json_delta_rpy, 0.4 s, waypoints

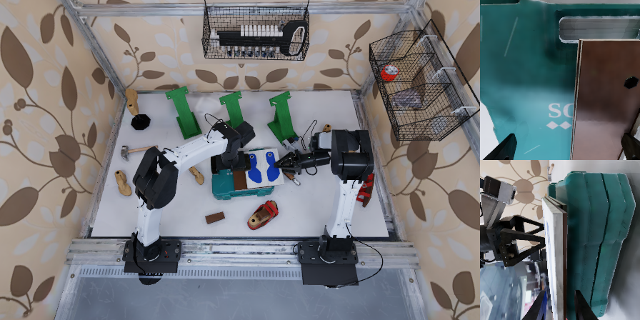R 310 -145 71, -12 97 -19, 2 -19 -98, 26. L 286 31 82, 0 0 -100, 12 -99 0, 94. Camera -122 -27 947, 47 3 -88, 1 -100 -2

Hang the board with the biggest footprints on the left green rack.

{"right": {"position": {"x": 3.1, "y": -9.2, "z": -5.6}, "rotation": {"roll": -0.7, "pitch": 1.2, "yaw": 0.3}, "grip": 0.18}, "left": {"position": {"x": 1.6, "y": 9.7, "z": 16.7}, "rotation": {"roll": -0.2, "pitch": -0.4, "yaw": -0.5}, "grip": 1.00}}
